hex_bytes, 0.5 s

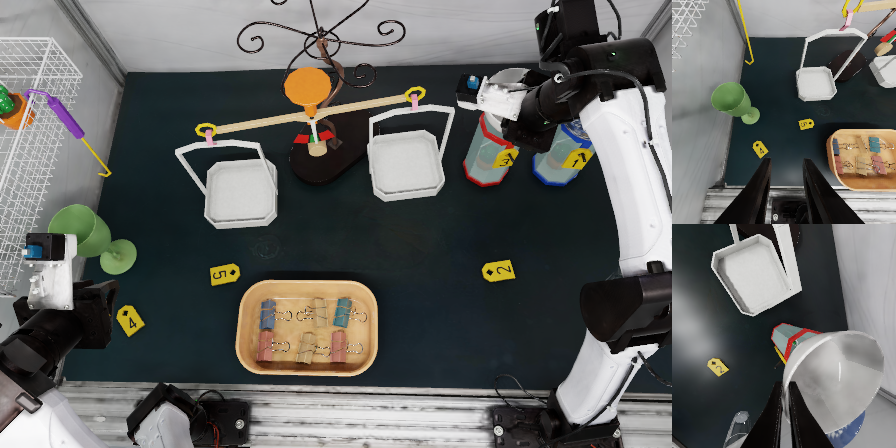R 234 631 425, -13 93 35, 36 -29 89, 5. L -363 597 166, 2 71 71, 100 0 -3, 30. Camera 876, -6 92 39, 100 7 0

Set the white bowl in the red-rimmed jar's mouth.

7EE8108CC8567D1815FFF800800800800800800A84
